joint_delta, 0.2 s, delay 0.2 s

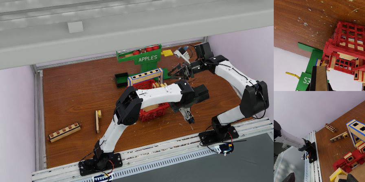R joints 14 65 58 -35 -72 -5, 210 -95 300, 2 98 -22, 81 -15 -57, 70. L joints -84 116 108 -71 -39 81, 146 -105 179, 64 -8 -76, -21 94 -28, 15. Camera -598 311 1164, 65 -19 -74, -27 -96 1

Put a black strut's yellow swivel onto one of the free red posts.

R506500498547498530501 L486423426553397520485
